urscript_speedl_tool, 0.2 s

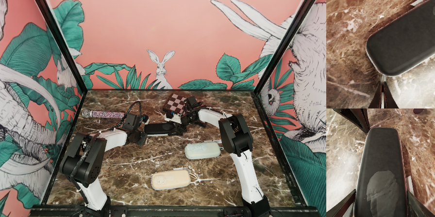R 39 867 561, -78 62 -6, -6 2 100, 76. L -111 867 505, 23 86 46, 89 1 -46, 4. Camera 895, 0 78 63, 100 0 0

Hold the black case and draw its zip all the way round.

speedl(in_tool([0.000, 0.000, 0.000, 0.00, 0.00, 0.00]), a=5) # right
rq_move(83) # right
speedl(in_tool([-0.014, 0.083, -0.007, 0.50, 0.00, -0.74]), a=5) # left
rq_move(255) # left
